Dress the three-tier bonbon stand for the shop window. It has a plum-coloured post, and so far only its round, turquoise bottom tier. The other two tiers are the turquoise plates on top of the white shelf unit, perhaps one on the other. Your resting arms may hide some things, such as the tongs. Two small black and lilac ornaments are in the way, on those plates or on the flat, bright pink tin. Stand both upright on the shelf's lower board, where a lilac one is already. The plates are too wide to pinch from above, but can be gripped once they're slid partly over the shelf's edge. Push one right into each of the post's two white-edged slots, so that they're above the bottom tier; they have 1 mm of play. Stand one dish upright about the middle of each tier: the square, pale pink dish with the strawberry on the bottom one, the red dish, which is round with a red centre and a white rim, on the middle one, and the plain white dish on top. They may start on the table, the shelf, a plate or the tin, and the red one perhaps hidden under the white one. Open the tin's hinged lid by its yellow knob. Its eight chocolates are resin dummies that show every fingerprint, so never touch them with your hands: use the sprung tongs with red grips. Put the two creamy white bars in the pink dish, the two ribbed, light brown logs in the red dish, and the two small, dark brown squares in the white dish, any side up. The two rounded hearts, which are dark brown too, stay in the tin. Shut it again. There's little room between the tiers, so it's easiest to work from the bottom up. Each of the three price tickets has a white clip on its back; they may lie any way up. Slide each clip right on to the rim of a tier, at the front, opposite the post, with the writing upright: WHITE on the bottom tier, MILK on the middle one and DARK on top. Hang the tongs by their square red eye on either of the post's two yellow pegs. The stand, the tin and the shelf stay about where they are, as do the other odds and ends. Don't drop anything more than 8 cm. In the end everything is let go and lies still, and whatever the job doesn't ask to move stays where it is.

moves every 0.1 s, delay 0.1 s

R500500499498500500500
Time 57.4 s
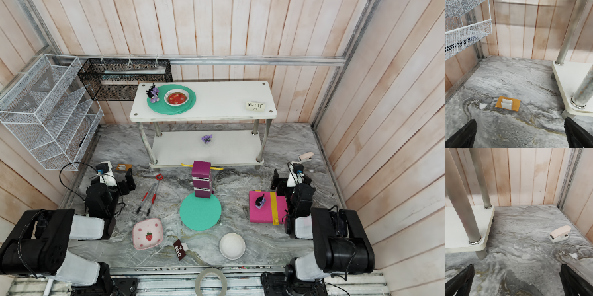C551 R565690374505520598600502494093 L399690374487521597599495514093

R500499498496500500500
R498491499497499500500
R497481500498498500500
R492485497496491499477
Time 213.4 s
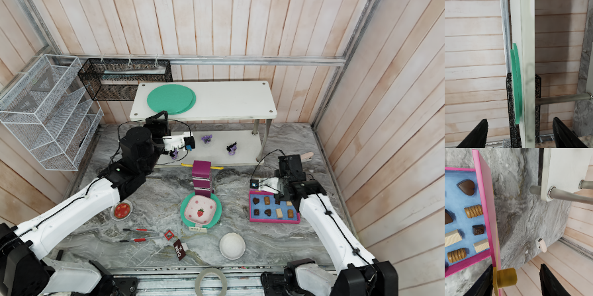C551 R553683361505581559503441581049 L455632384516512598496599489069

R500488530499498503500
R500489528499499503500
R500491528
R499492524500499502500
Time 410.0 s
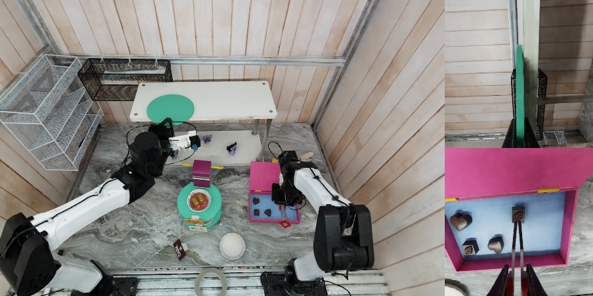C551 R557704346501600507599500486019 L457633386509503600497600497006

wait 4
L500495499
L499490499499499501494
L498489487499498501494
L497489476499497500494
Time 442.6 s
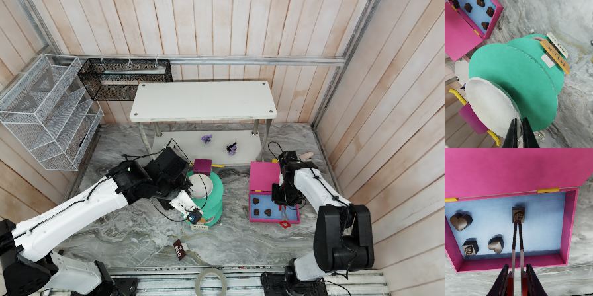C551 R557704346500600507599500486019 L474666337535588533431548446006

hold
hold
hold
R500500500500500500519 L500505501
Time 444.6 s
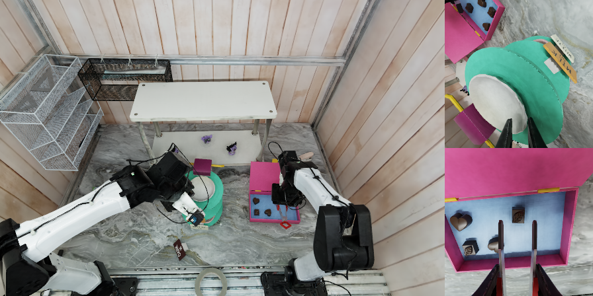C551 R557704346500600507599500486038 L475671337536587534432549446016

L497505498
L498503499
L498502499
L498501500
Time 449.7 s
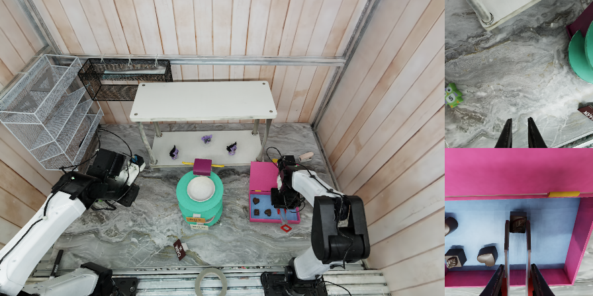C551 R558712346500600504600500492029 L426675343511590542592507461016

L497502508500489494500
L495503508500489495500
L496503508500491495500
L495504508500492496500
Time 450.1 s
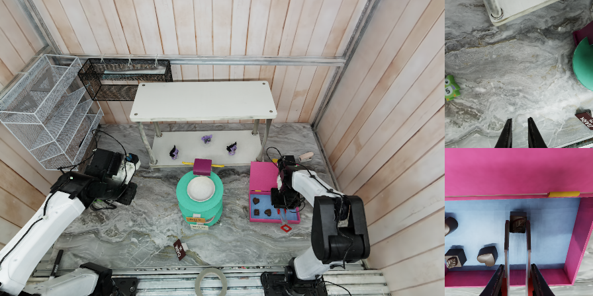C551 R557712346500600504600500492029 L424676344510590542595503470016

L495504508500493496500
L498503507500495497500
L500502507500496497500
L502501507501498498500
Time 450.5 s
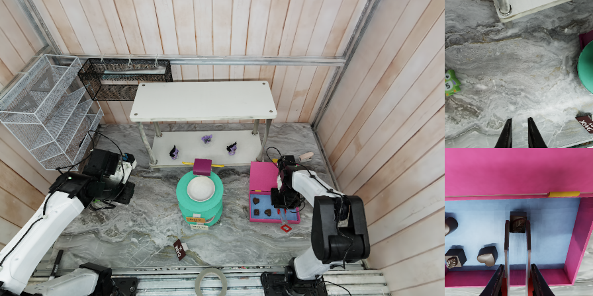C551 R557712346500600504600500492029 L423677344509590542597502475016

L502501507
L502501507
L502501507
L502502506
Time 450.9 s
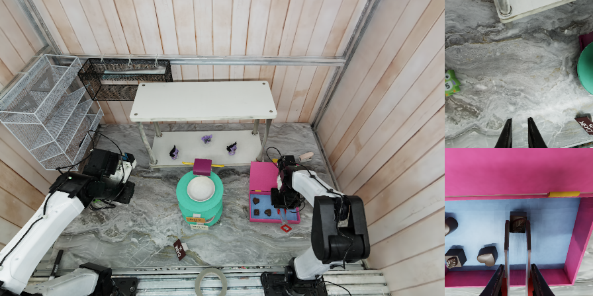C551 R557712346500600504600500492029 L423677345510590543597502475016

L501501504
L501501502
hold
hold
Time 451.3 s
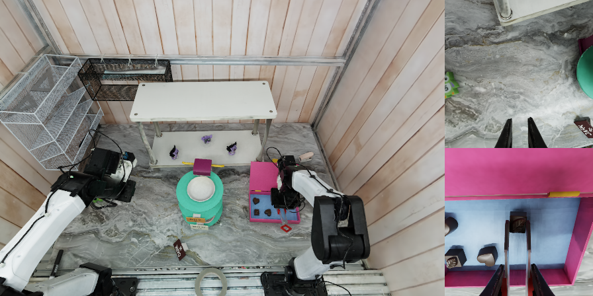C551 R557712346500600504600500492029 L423677346510589544597501476016

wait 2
R500491495498500500500
R500481492496500500500
R499471492497500500500
R497462491
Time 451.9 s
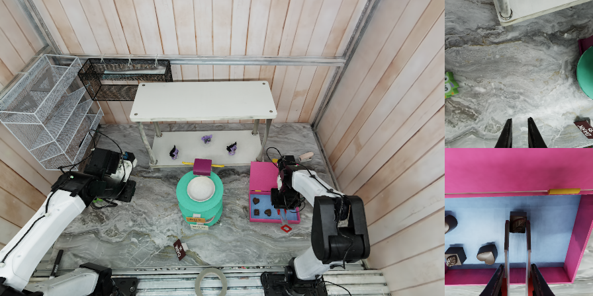C551 R558711344500600500600500492029 L423677346510589544597501476016

R489452491501498501500
R482447488502497501500
R472442485504495501500
R466440483505495501500
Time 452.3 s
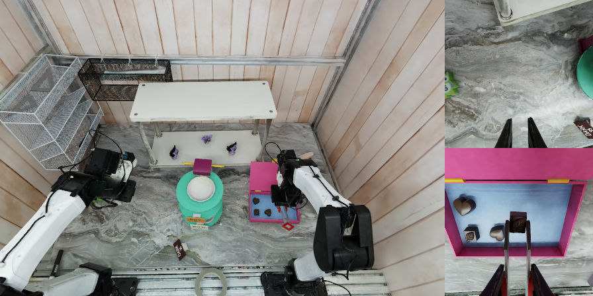C551 R553698342500600503600500498029 L423677346510589544597501476016

R464440483506495501500
R463440485507496501500
R464442485508496501500
R464443485509496501500
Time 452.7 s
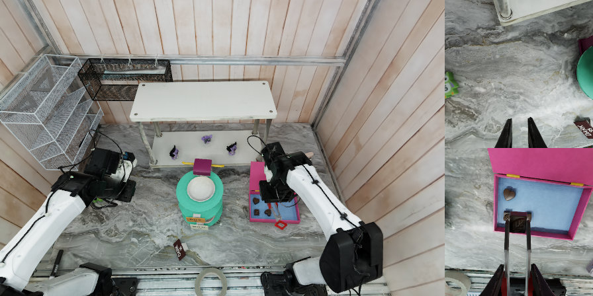C551 R539682339496599510600503509029 L423677346510589544597501476016

R464444485509496501500
R464445486510496501500
R461447488511495501500
R459452490511494501500
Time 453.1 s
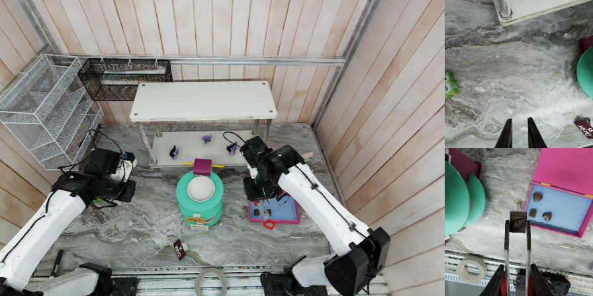C551 R524666335491598518597505522029 L423677346510589544597501476016

R461463493509495500500
R464471496508496500500
R467475498508496501500
R479480501507499501500
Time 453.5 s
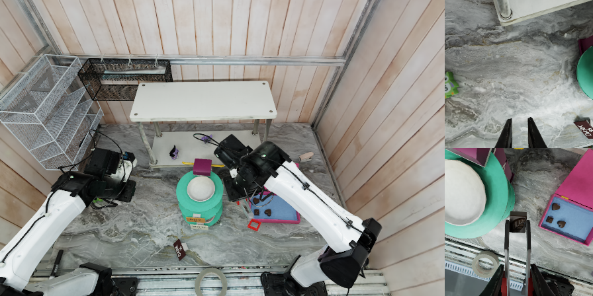C551 R508658332488597523594504534029 L423677346510589544597501476016

R477485502507497501500
R472489502506496501500
R464491502506493501500
R463495503505493502500
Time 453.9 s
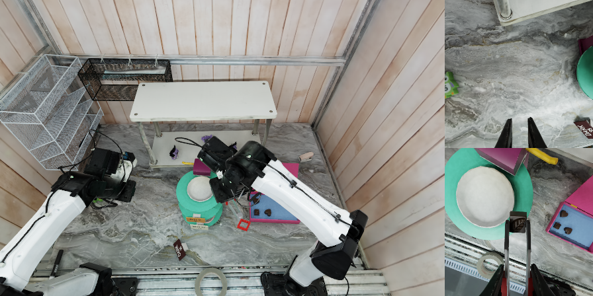C551 R499658331487596523591503542029 L423677346510589544597501476016

R468496505505495502500
R473496506506496502500
R476494505506496503500
R480492506506497503500
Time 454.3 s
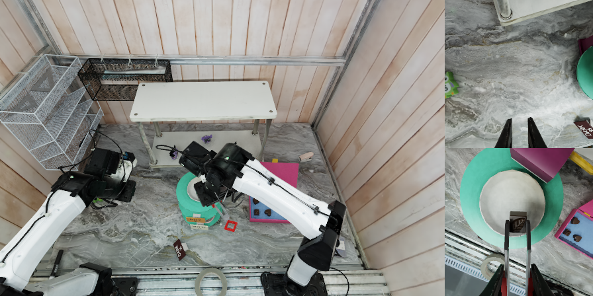C551 R491661331487597522588501547029 L423677346510589544597501476016

R484491506506497503500
R486491506505498502500
R488492505505498502500
R488493505505498502500
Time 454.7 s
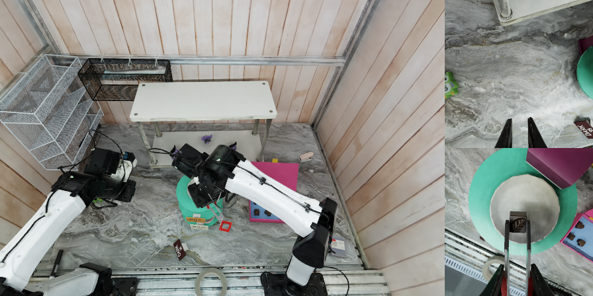C551 R487663331487597521587501549029 L423677346510589544597501476016

R489494505505498502500
R489494505505498501500
R490493505504498501500
R492491505505499502500
